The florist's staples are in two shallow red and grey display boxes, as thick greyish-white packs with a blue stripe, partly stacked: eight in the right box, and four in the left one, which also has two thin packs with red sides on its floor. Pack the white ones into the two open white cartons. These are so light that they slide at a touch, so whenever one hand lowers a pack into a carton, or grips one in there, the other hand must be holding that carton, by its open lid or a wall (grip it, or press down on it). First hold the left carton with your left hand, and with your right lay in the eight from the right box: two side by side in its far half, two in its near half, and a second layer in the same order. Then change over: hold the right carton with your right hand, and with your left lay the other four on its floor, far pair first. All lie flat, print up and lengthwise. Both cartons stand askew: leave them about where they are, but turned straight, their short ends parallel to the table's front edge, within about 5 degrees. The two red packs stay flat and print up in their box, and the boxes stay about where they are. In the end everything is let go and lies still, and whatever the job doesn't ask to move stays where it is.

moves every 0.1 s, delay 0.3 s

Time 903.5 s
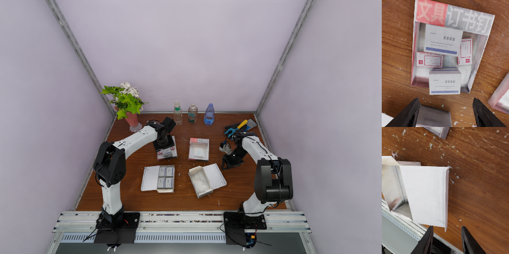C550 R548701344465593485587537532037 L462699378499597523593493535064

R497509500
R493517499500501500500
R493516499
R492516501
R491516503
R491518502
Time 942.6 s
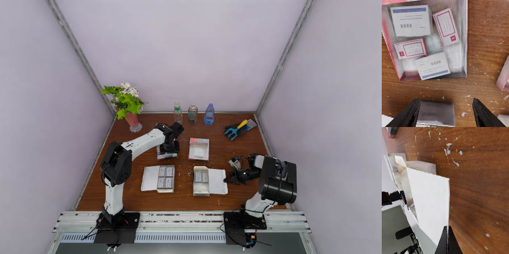C550 R546712331424564500564576497001 L469703374497598518599500516063

L491514503500492499500
L492513504500493499500
L492512504500494500500
L492511503500495500500
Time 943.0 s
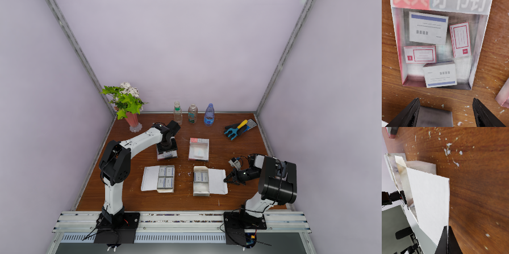C550 R546712331424564500564576497001 L466705376497598519596498527063

L492511502499495500500
L492511502499495500500
L492509502499496500500
L493507500
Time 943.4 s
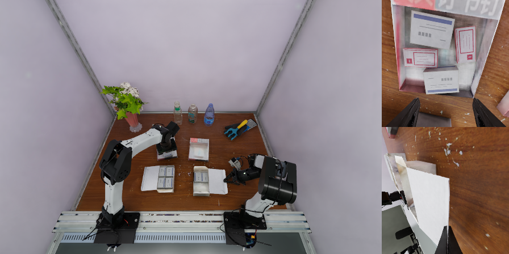C550 R546712331424564500564576497001 L465708377497598519595497532063

L495505499
L495504499
L495503499
L495504498
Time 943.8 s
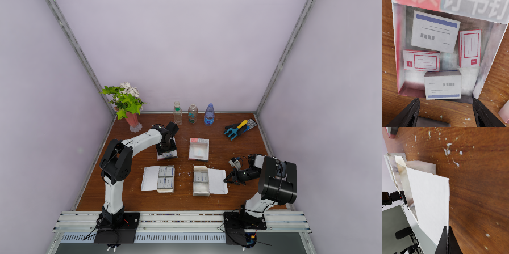C550 R546712331424564500564576497001 L464709378497598519594496534063

L495503498
L496502499
L498500500
hold
